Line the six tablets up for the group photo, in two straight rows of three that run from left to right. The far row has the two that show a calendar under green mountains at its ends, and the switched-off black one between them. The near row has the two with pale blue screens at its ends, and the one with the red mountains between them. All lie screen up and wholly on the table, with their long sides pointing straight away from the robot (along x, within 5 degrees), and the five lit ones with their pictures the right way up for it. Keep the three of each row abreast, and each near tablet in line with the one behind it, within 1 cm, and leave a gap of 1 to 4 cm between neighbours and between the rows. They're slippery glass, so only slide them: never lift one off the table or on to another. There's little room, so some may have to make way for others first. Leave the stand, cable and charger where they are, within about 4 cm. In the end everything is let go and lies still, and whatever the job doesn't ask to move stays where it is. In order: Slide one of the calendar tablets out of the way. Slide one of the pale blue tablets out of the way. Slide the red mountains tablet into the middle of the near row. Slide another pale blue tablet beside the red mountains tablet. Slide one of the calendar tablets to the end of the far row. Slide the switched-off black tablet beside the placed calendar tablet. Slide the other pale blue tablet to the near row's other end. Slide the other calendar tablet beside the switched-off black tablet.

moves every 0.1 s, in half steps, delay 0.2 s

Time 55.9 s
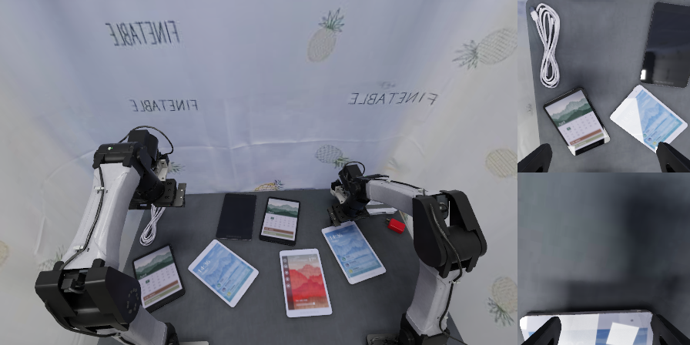C547 R571696370494599515596501528080 L430641352500597523600500503092

R482458519513496505500
R484456518515496504500
R485458520515496504500
R485458520515496504500
R485458520513496505500
R484458518513496505500
R485458520513496505500
R484456518515496504500
R484456518515496504500
R500500500500500500500
R500500500
R496498502
R493494505
R490472511505496502500
R481432521513496505500
R478412525516494506500
R478412529518494507500
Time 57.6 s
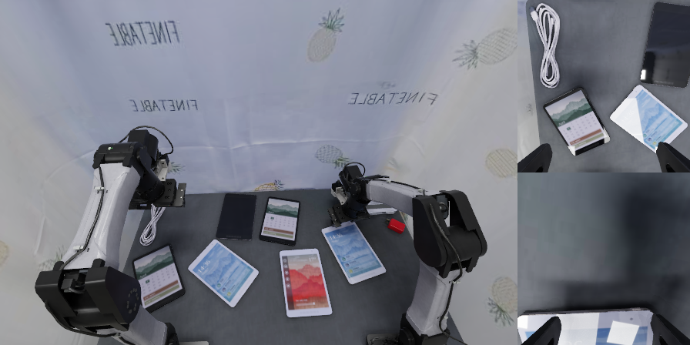C547 R572697369495599514596501527080 L430641352500597523600500503092

R480420528520496506500
R481436521516496506500
R482446519514496507500
R483448521514496507500
R482446523516496506500
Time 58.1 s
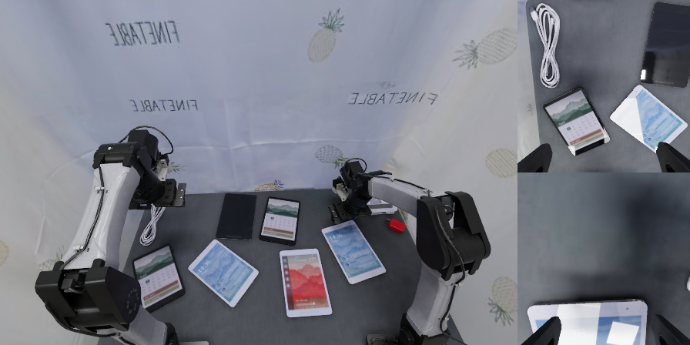C547 R572692370495599515596501527080 L430641352500597523600500503092

R480446524516494506500
R480446524516496506500
R482446523516496506500
R482446523516496506500
R482446523516496506500
R482446523516496506500
R482446523516496506500
R484452522516496506500
R487466515511496504500
R489488505
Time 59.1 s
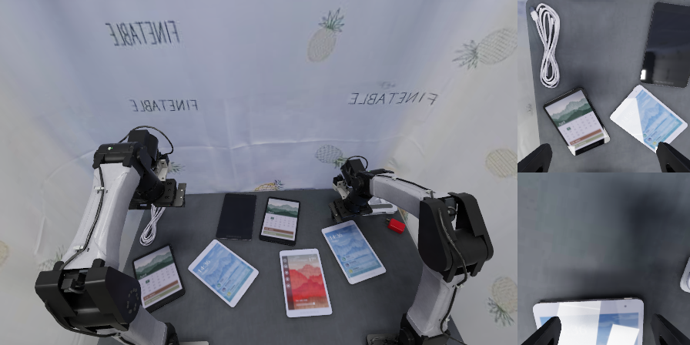C547 R571689372494598519596501527080 L430641352500597523600500503092

R490500502
R489502500
R489502500
R489502500
R490502502
R490502502
R492502501
R492500501
R492502501
R492502501
R504502485494514507511
R515500469488532512511
R541500445480568515506
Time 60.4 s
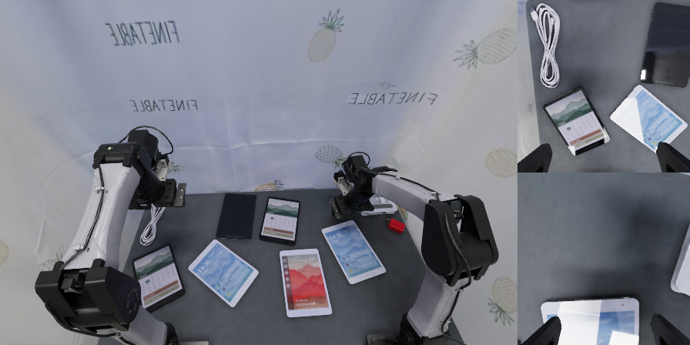C547 R571686373494597522596500527082 L430641352500597523600500503092

R563502425474596520500
R583510410469618520500
R585514404467628519500
R583526405467634514500
R582538403467638510500
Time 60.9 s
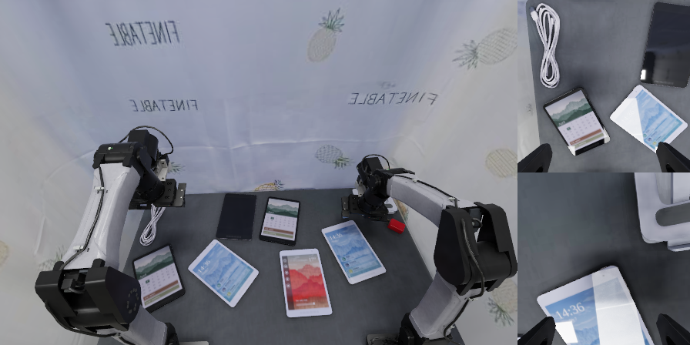C547 R581683364494598516598509480090 L430641352500597523600500503092

R579556416472634506500
R577566425477630501500
R556558447484600498500
R542548466491574495500
R516546482496542495500
